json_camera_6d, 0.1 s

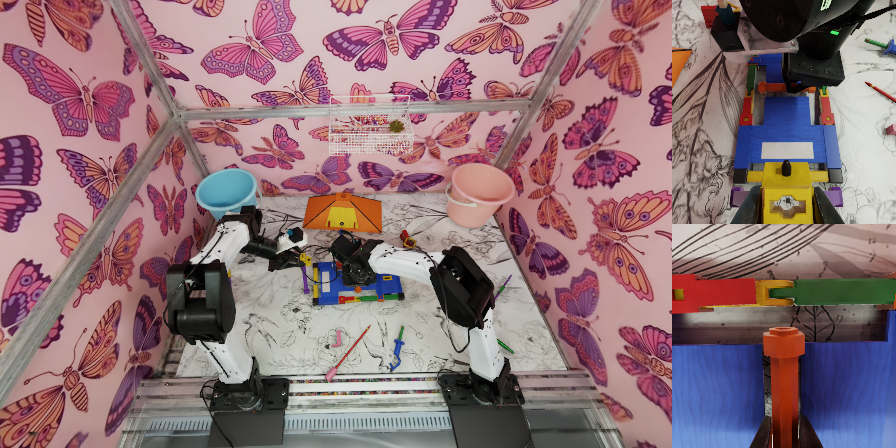R 71 185 923, 1 39 92, 100 -6 1, 14. L -103 106 829, 81 34 48, 5 78 -63, 28. Camera 872, -2 -63 -78
{"right": {"position": [0.071, 0.185, 0.923], "rotation": [-0.056, -0.917, 0.394, 0.998, -0.055, 0.014], "gripper": 0.014}, "left": {"position": [-0.103, 0.106, 0.829], "rotation": [0.588, -0.530, -0.612, 0.051, 0.779, -0.625], "gripper": 0.028}}

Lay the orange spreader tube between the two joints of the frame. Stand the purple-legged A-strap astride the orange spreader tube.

{"right": {"position": [0.070, 0.186, 0.925], "rotation": [-0.055, -0.917, 0.394, 0.998, -0.053, 0.017], "gripper": 0.000}, "left": {"position": [-0.103, 0.106, 0.829], "rotation": [0.588, -0.530, -0.612, 0.051, 0.779, -0.625], "gripper": 0.013}}
